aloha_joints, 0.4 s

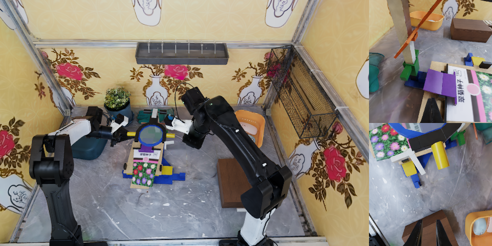R joints 30 101 111 -82 -5 -37, 316 -100 264, 23 23 -95, 91 -39 13, 17. L joints 0 124 90 -42 68 72, 438 151 134, 9 -92 -37, -99 -11 3, 0. Camera -133 -62 902, 64 -2 -76, -2 -100 1
[-0.005, 2.159, 1.569, -0.726, 1.182, 1.264, 0.00, 0.532, 1.762, 1.942, -1.440, -0.090, -0.651, 0.19]

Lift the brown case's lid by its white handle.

[-0.005, 2.159, 1.569, -0.726, 1.182, 1.264, 0.00, 0.472, 1.617, 1.786, -1.450, -0.077, -0.317, 0.33]
